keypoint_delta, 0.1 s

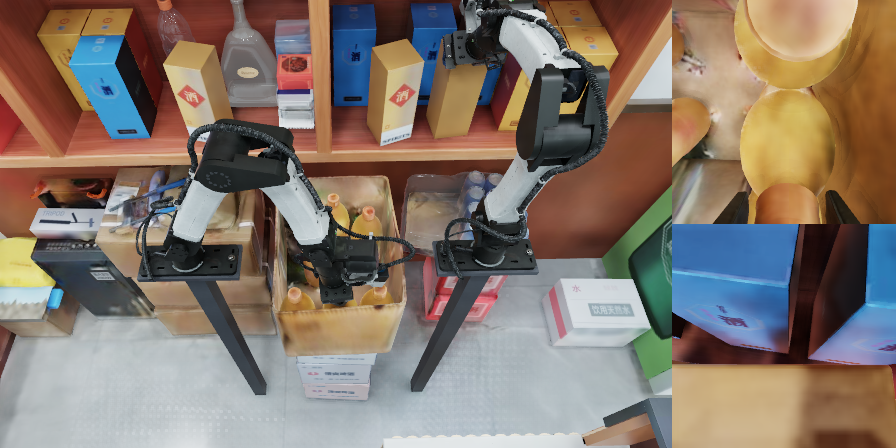R 275 662 869, -9 79 61, 99 0 15, 78. L 3 976 452, 15 99 1, 8 0 -100, 42. Camera 868, -1 84 55, 100 1 0

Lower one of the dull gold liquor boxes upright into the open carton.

R499485500540494514459493503 L498481500499499496498499505
